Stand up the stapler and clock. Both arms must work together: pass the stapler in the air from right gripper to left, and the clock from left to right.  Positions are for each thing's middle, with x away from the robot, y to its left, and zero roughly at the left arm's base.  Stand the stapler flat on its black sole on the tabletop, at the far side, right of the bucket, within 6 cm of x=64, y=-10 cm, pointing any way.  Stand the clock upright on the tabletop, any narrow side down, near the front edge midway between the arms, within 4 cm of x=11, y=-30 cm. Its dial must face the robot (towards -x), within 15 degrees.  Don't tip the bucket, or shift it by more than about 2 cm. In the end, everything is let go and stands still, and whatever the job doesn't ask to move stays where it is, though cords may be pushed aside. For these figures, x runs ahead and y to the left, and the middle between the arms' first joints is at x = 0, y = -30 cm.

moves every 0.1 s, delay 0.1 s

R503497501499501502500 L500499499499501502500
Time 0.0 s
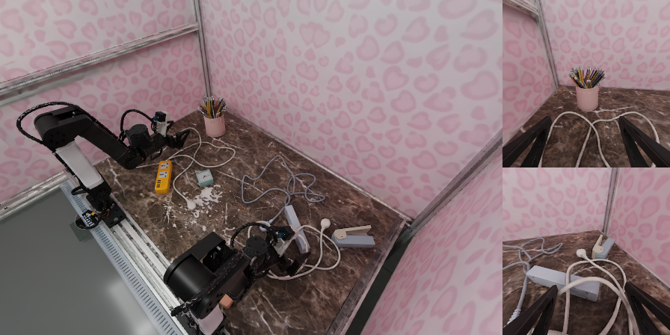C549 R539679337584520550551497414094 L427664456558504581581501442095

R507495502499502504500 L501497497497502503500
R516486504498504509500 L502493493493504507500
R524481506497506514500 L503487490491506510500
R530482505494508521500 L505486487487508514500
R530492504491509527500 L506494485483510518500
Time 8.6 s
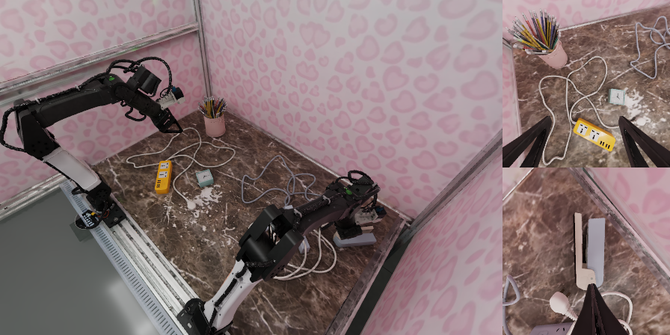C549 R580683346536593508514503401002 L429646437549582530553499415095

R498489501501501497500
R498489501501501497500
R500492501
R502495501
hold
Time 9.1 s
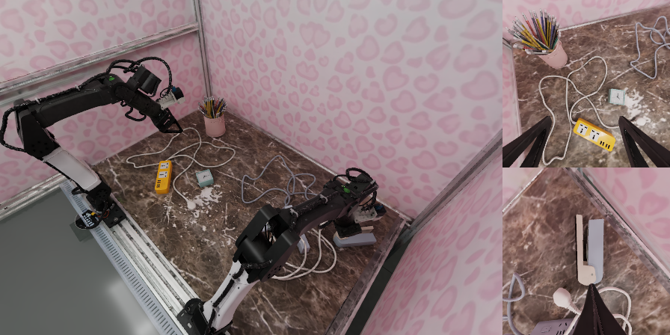C549 R579680347539592508513504401000 L429646437549582530553499415095

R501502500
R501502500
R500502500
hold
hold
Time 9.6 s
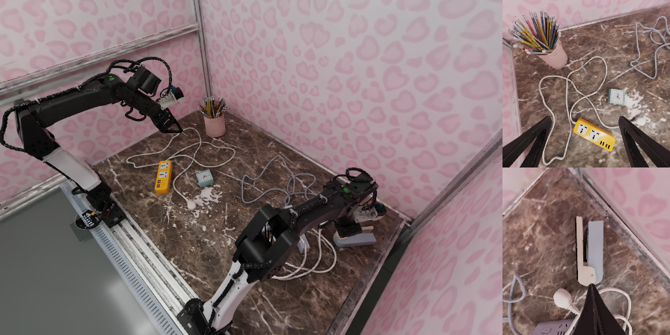C549 R579680347539592508513504401000 L429646437549582530553499415095

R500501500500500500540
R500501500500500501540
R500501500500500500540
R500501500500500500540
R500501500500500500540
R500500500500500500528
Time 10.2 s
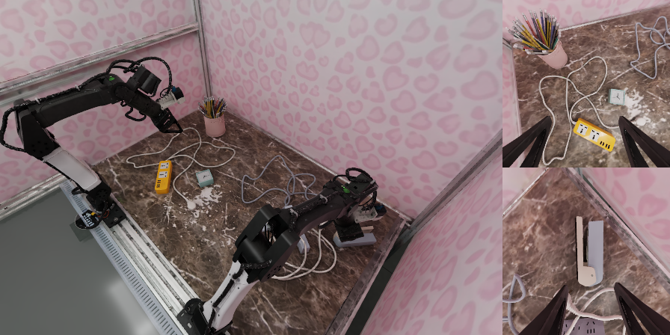C549 R579680347539592508513504401074 L429646437549582530553499415095

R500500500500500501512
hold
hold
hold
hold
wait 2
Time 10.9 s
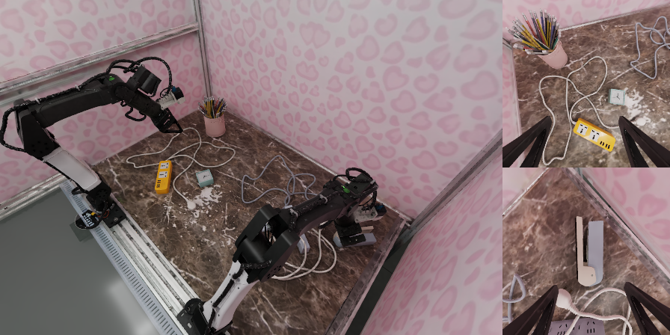C549 R579680347539592508513504401093 L429646437549582530553499415095

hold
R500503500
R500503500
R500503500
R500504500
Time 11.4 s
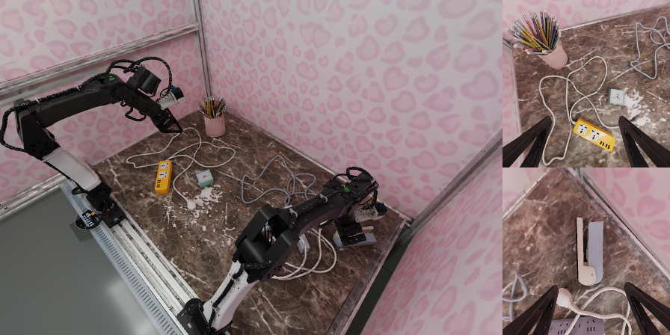C549 R579679347539592509513504401093 L429646437549582530553499415095

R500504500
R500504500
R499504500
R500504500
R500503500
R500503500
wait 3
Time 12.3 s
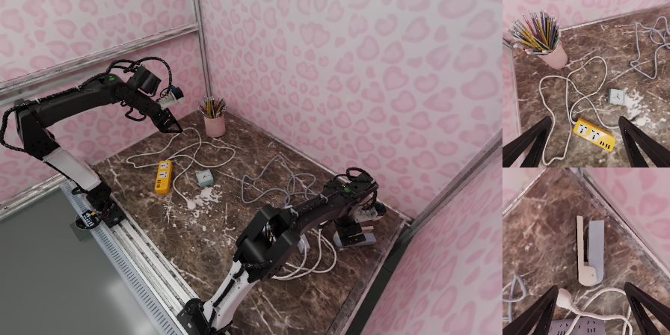C549 R579680347539592509513504401093 L429646437549582530553499415095

R501503500499500500495
R503507500499500500495
R507516501498500501500
R511523501498500502500
R514527503498500502500
R515524503498500502500
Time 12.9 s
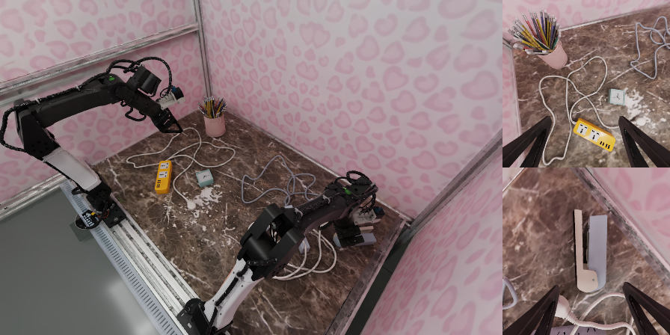C549 R580687347535593506513502401089 L429646437549582530553499415095

R515518502
R514512501499500500500
R511509501
R510507501499500500500
R508506500
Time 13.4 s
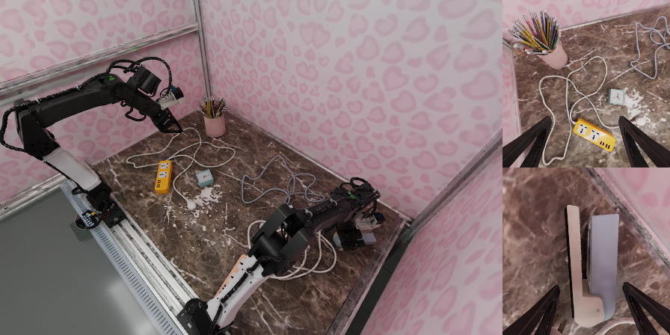C549 R584696348532595504511500401089 L429646437549582530553499415095

R507505500
R505504498
R505504498499499501500
R506505498
R505505498
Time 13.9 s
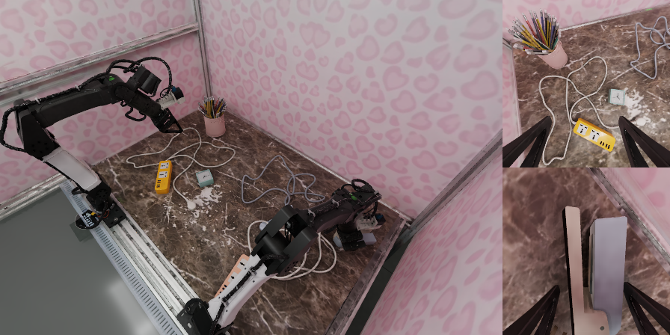C549 R586698349532595503511500401089 L429646437549582530553499415095

R503503497
R502501499
R502499499
R502498499
R502498499
R502498499
R501499499
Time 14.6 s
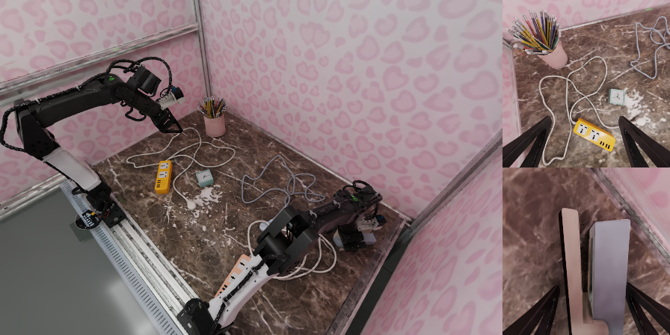C549 R586700349532595503511500401089 L429646437549582530553499415095

hold
R499501498
hold
hold
hold
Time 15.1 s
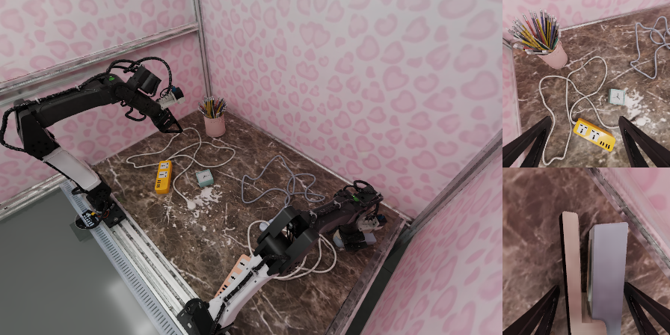C549 R587699348532595503512499401089 L429646437549582530553499415095

hold
hold
R500501500499501500460
R500500500500501500460
R500500500500501500460
R500500500500500500460
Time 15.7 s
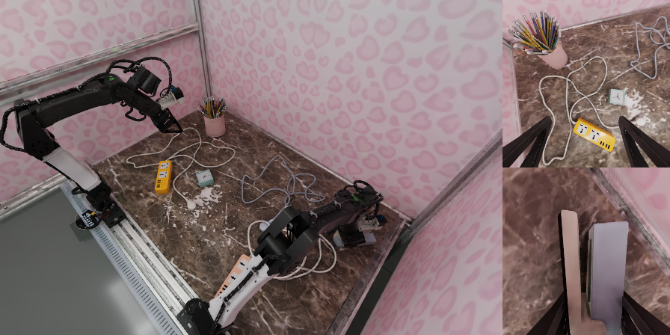C549 R587699348531595503512499401056 L429646437549582530553499415095

R500500500500500500460
R500500500500500500460
R497490500501501499490
R494481500501500497490
R487462499503500495490
R482444498505501493490
R484436499506501491490
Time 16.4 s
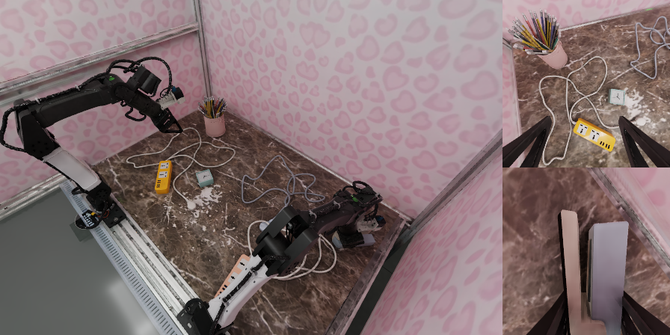C549 R584699346530595502512498401056 L429646437549582530553499415095

R490432505507500488490
R495447507506500489490
R497466505504500493490
R499480502502501495490
R499484501502501496490
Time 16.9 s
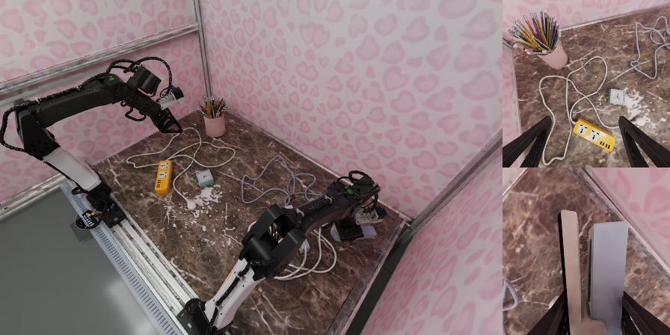C549 R581685347536593507512502401056 L429646437549582530553499415095

R500483501502501495490
R500483502502500495490
R502481503502500495490
R504480504503500494490
R504484504502500495490
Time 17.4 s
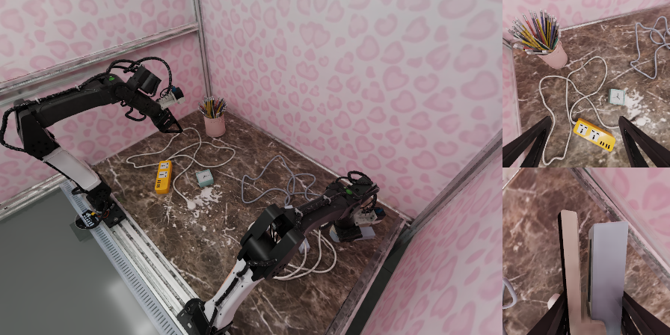C549 R580684346536593506511502401056 L429646437549582530553499415095

R504491503502500497490
R503499501
R502503501
R502503501
R501503501
R501503500
R501503500
R501503500
R501503500
R501503500
R500503500
R498499503500498499490 L501500499500500500480
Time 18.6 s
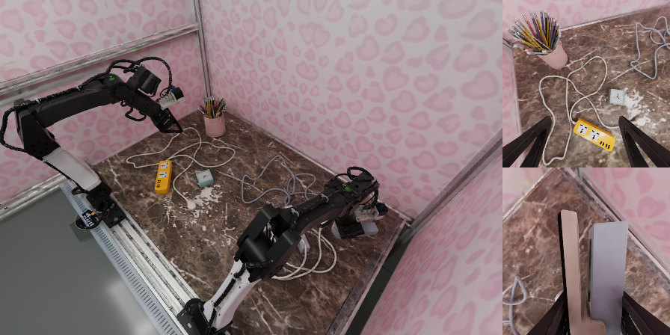C549 R581680347540591508512504401056 L429646437549582530553499415095

R495496504500497497490 L502500498500501500480
R488488508501493493490 L505499496500502500489
R480481512501488489490 L508498494500503500500
R474469517501484483490 L511497492500504500500
R476459521503482478490 L512497491500504500500
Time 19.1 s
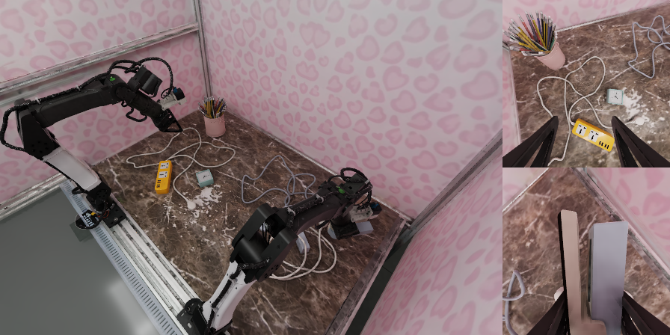C549 R576681349542590511518503402056 L431646436550582529551499414075

R479459522504481475490 L512497491500504500500
R481466521504481475490 L512497490500504500500
R481474521504481476490 L512497491500504500500
R481478522504482476490 L511497491500503500500
R481477523504481475490 L511497491500503500500
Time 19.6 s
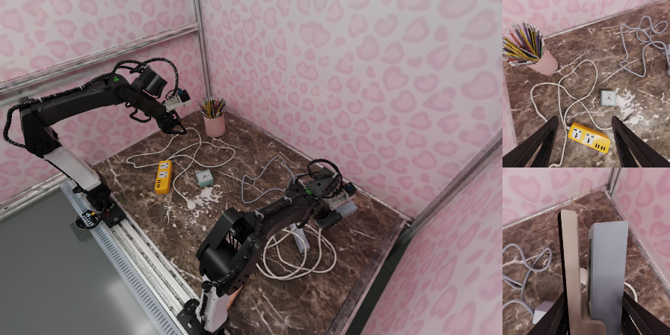C549 R564672356556578526542500409056 L436645432552581525545499411075

R481475524505481474490 L511497491499503500500
R481473524506481473490 L511497491499503500500
R481472524507482473490 L511498491499503500500
R480471524507482473490 L511499489499504501500
R479471524508482474490 L511498489499504501500
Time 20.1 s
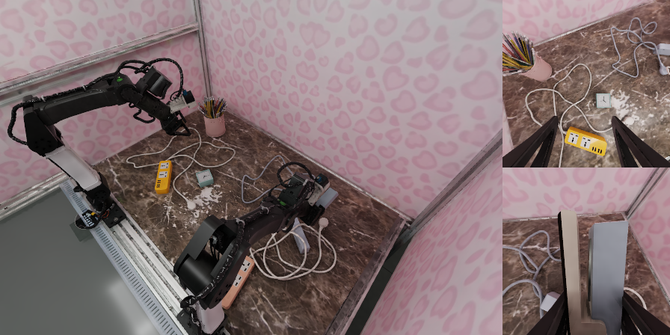C549 R554671364564563544563490423056 L442643428554581523539499408075

R478471524508481474490 L511498490499504501500
R477471524508481474490 L510499490499503501500
R475471525509480474490 L509499489499503501500
R473470526509479474490 L509499489499504501500
R472470525510479474490 L510499490499504501500
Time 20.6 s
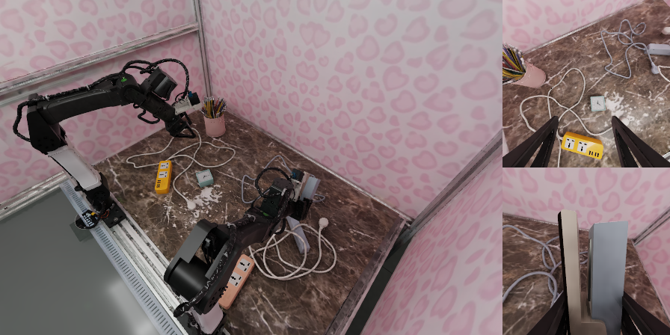C549 R544669371565546561575474439056 L447642424556580519533499406075

R471470525510479474490 L510499490499504501500
R469471525510479475490 L510500489499504502500
R468475525510479475490 L510499489499504502500
R467480524509478476490 L509499489499504502500
R466486523507478476490 L509500489499504502500
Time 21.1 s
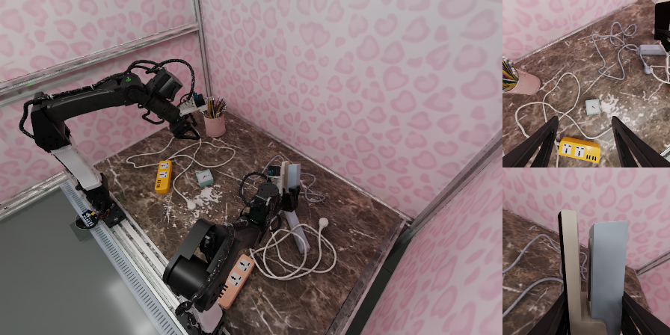C549 R534664379557525578579458456056 L452641420558580516528500404075

R465487522506478476490 L509500489499504502500
R464484522507478476490 L509500489499504502500
R463483521507478476490 L509500490499504502500
R462484519507478477490 L509500489499505502500
R461485518507478477490 L509500489499505502500
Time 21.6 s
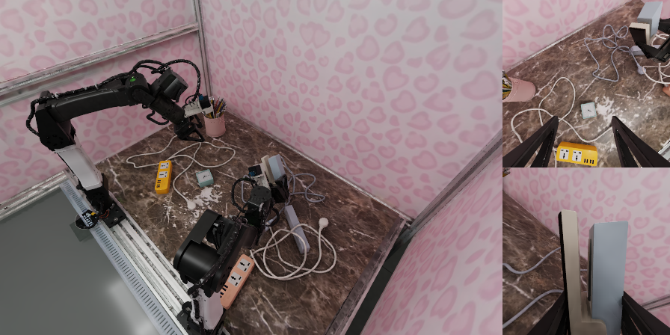C549 R523662388540510591575440474056 L457640417559580513523500403075

R460486518507477477490 L510501489499505502500
R460486518507477477490 L510501488499506502500
R461484519507477477490 L510501488499506502500
R461482520508477477490 L510501487499506502500
R460483519508478477490 L509500487499506501500
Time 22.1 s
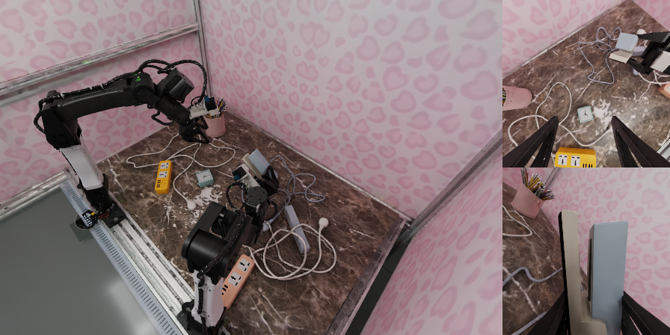C549 R511660395516500599564424490056 L462639413559580510517500402075

R460488518507478477490 L510500486498506501500
R459493517506478477490 L510500487498506502500
R462495516505479478490 L510501487498506502500
R465497513504481480490 L508502488499506502500
R469499510504483483490 L505503489499506502500
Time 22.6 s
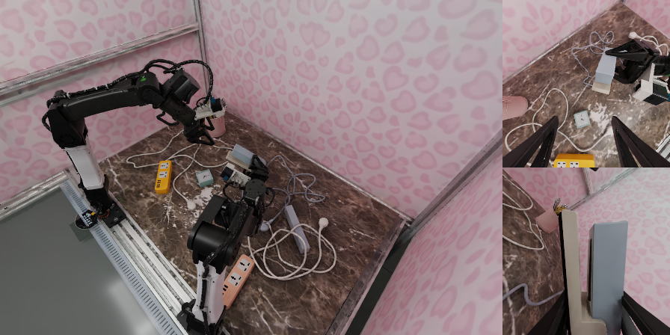C549 R499657403490493599544410498056 L467637410560580507512500401075

R474503508502486487490 L504502491499505502500
R478507506500488490490 L504502492498504502500
R481509505499490492490 L503502492498504502500
R483509505499491493490 L502503492498504502500
R484510505499492494490 L501503492498504502500
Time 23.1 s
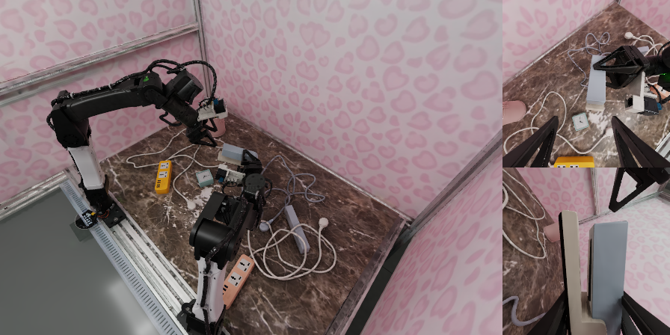C549 R492655406475491596530404499056 L470637408560580505508500400075

R484511505499492494490 L502503493498504502500
R484510504498492494490 L502503493498503502500
R487509503498494496490 L501504494499503502500
R490508501498495498490 L499504494499503502500
R492509500498497499490 L499504495499502502500
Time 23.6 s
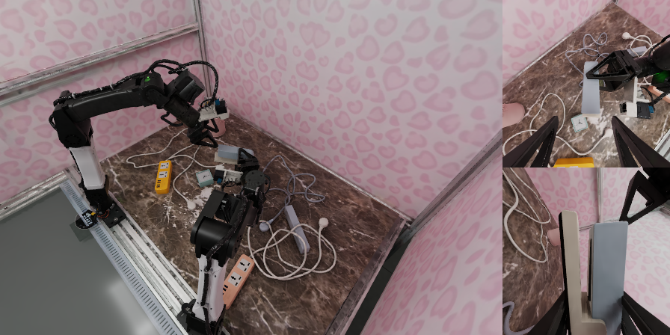C549 R489655408468492594523403500056 L471637406560580504507500400075

R494509500498498500490 L499504496498502502500
R494509500498498500490 L499504496498502502500
R494509500498498501490 L499503497
R495508500 L499502498
R497505500
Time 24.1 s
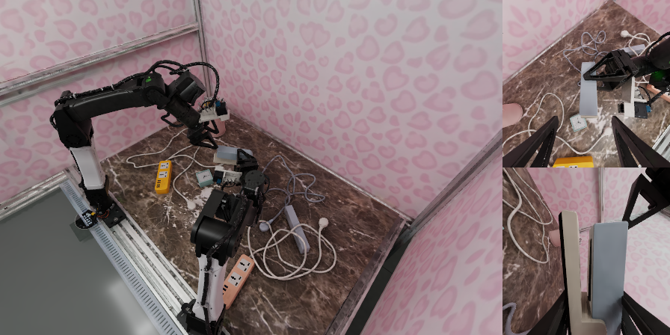C549 R488657408466493594522402501056 L471637406559581502505499400075

R499503499
R499501499
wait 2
L502503501
L504506501500499501500
L508515500500499503500
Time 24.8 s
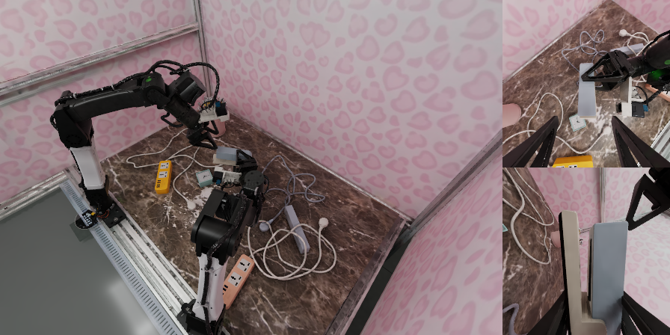C549 R487657408466494594522403502056 L471638405559581501504498400075

L512522500499499505500
L516526500499499506500
L516524500499498505500
L513520500499498504500
L510515501500497503500
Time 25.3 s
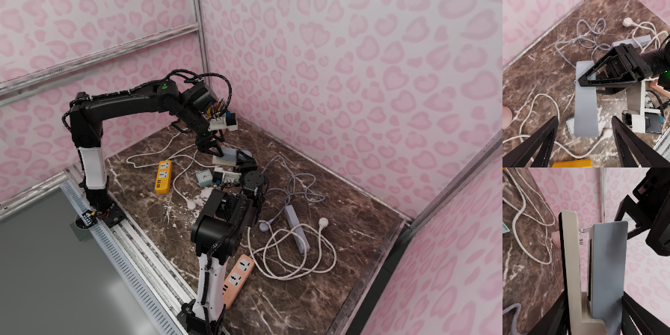C549 R487658408465494594523403502056 L475647405552585499503496400075

L509510501500497502500
L508508502501497501500
L506508502501497502500
L506508502501497502500
L505506502501497501500
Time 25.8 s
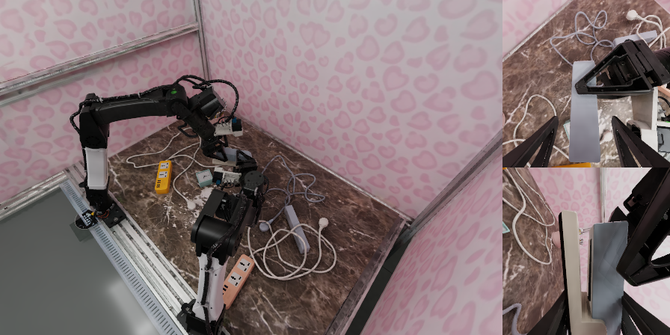C549 R487658408465494594523403502056 L478652405549587498504496400075

L503507502500497502500
L503507501500497502500
L503507502500497502500
L502506501500497502500
L500504501
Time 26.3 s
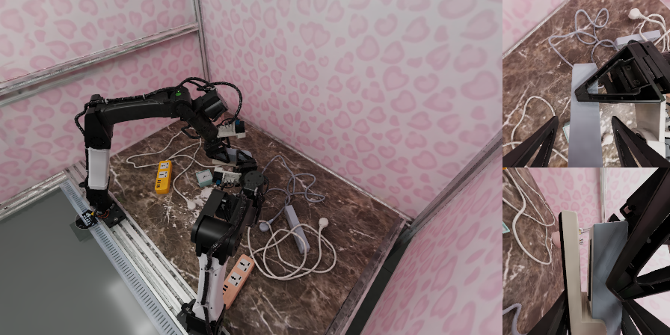C549 R487658408465494594523403502056 L480654405548588498504495400075

L500502501
hold
hold
hold
hold
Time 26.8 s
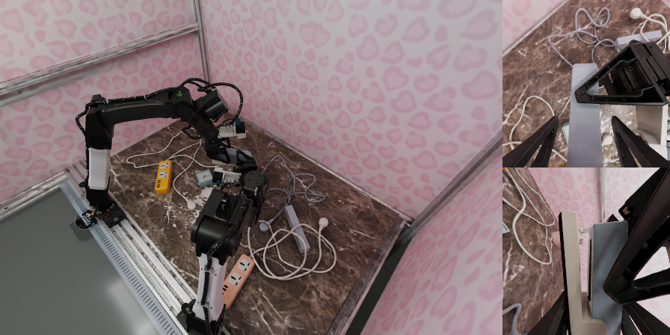C549 R487658408465494594523403502056 L480654405548588498506495400075

hold
hold
hold
hold
hold
L500500499500501500460
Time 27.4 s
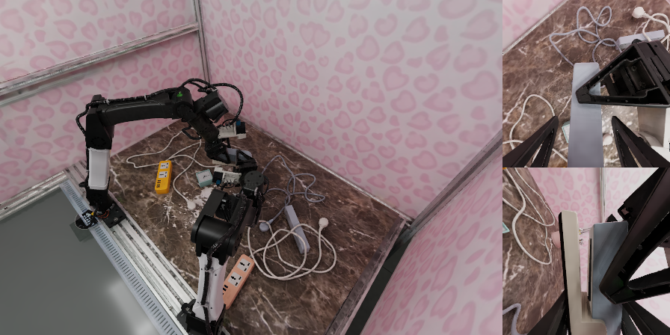C549 R487658408465494594523403502056 L480655405547588499507495400075

L500500499500501500460
L500500499500501500460
L500500501501500500464
L500500501501500500467
L500500501501500500467
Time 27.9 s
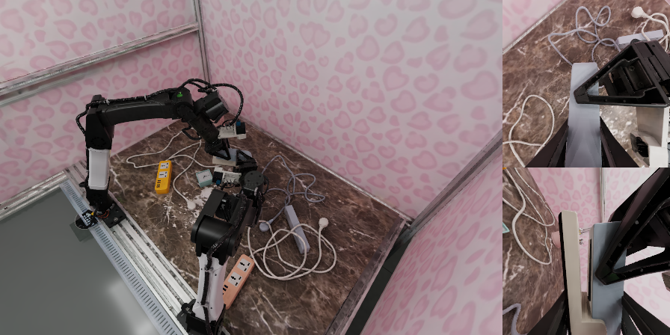C549 R487658408466494594523403502056 L480655404547588498507495400035

L500500501501500500467
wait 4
R501500500500500500522
R501500500500500500522
R501500500500500500519
R501502501
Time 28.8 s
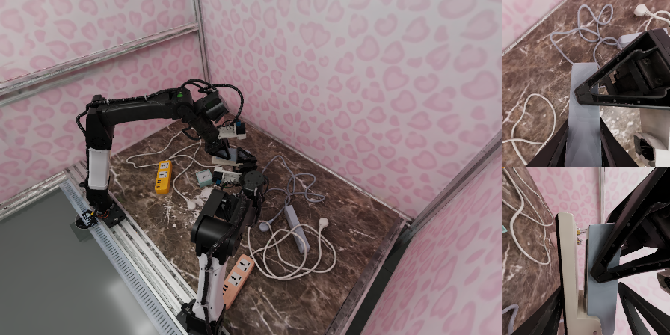C549 R487657408466493594522403501076 L480655405546589501508497400034

R501503501 L501498498
R501504501 L501498498
R502504496 L501498498
R504504492 L501498498
R508505480 L502500503499499498490
R511503470 L503502509499496498490
R516498463 L505507523500491497490
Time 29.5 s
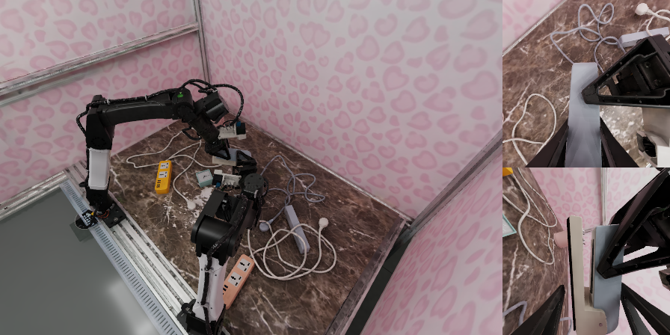C549 R487660405465495594523403504076 L480655405546589501507497400034

R515492463503500498500 L507512535501486496490
R509490473503499498500 L506512535502486496490
R504492482503498498500 L508514541503483496490
R502493487503499499500 L510515543503482495490
R502496488 L511515544503481495490
